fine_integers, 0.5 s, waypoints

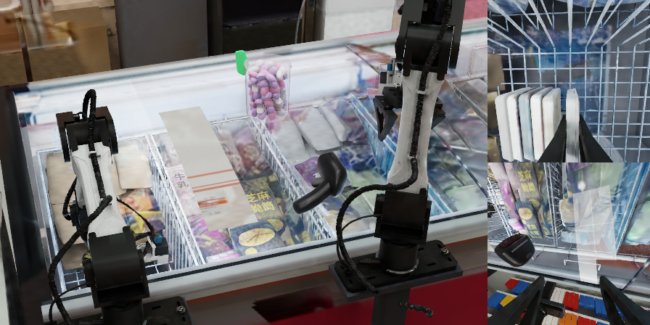R 286 -374 494, 0 20 -98, 0 -98 -20, 79. L 385 166 145, 1 -34 -94, -100 0 -1, 15. Camera -874 312 1351, 78 -25 -58, -30 -95 0
28573,-37371,49396,-29448,65,63,7864,38534,16636,14478,20365,-20422,3645,1488

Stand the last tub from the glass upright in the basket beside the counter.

28471,-37325,49415,-29493,99,55,8010,38311,16590,13896,20272,-20159,3318,1196
